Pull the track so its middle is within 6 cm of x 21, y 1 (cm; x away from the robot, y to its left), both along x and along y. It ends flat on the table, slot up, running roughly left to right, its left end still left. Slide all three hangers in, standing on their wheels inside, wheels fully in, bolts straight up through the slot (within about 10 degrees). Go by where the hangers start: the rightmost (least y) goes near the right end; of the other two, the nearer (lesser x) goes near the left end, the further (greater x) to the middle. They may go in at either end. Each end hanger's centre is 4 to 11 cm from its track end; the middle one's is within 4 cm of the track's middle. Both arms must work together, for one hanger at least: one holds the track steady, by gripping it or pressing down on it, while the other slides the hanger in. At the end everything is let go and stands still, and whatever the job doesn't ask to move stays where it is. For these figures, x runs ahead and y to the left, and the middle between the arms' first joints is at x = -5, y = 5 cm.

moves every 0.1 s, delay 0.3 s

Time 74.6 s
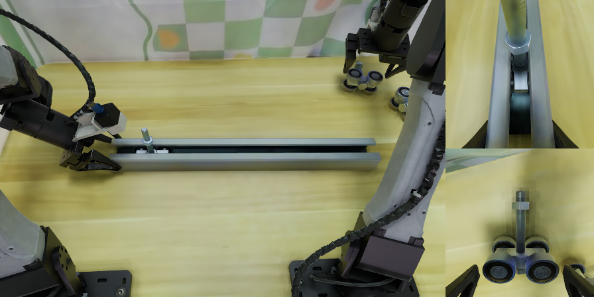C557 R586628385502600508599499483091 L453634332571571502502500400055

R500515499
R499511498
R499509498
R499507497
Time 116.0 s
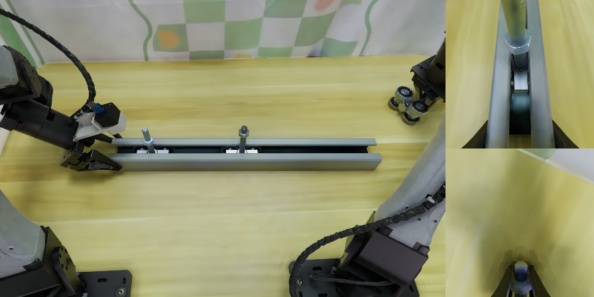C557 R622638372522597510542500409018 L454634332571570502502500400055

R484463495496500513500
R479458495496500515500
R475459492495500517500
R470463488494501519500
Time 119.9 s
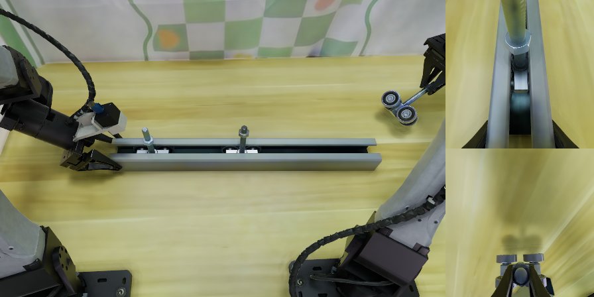C557 R607615360495600499546501411018 L454634332571570502502500400055

R508507493516480484500
R509504495517479483500
R509501496519479482500
R509498497520479482500
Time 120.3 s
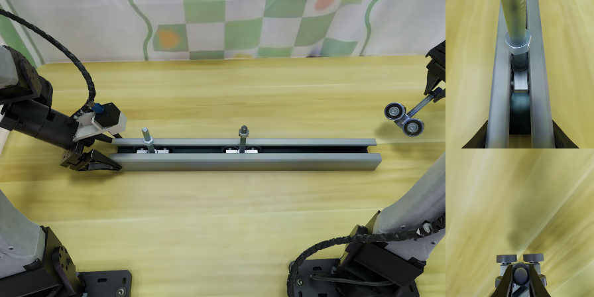C557 R604613352504599512559507420018 L454634332571570502502500400055

R508497498520479482500
R507496500520478483500
R506496502521477483500
R507495504521478483500
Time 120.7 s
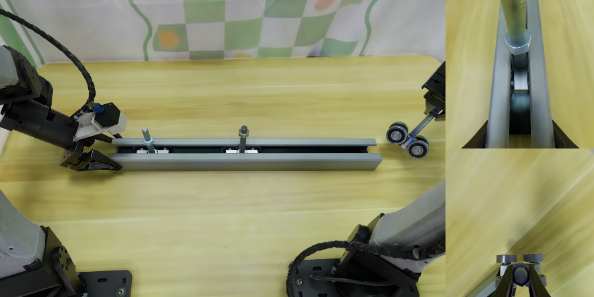C557 R602615341514595527574508434018 L454634332571570502502500400055

R508493511517482486500
R508491514517482486500
R508490516517483486500
R507491513517484486500
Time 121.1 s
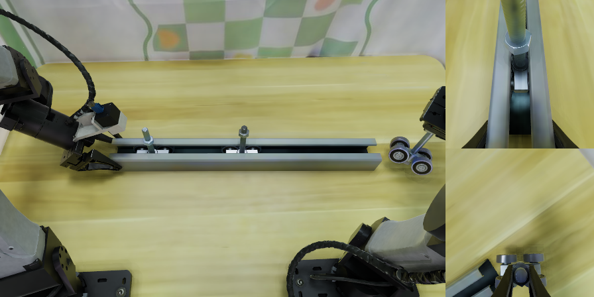C557 R600616334518589542585508448018 L454634332571570502502500400055

R508490514514487489500
R508489517514487489500
R507490518515487489500
R504492516516487488500
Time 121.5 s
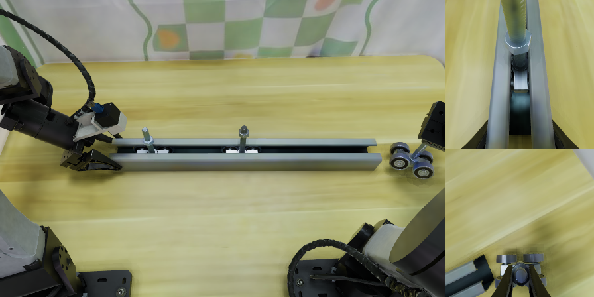C557 R599617333518584551590506458018 L454634332571570502502500400055

R503491515515487488500
R506488517514489489500
R509485519512492491500
R511485520511494492500
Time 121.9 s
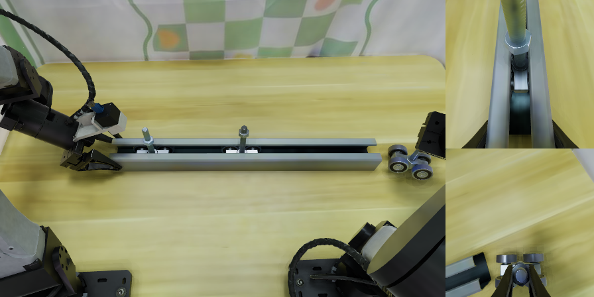C557 R597618331517579558594504467018 L454634332571570502502500400055

R511486519509495493500
R510487518509496493500
R510488517508496494500
R510489516508497494500
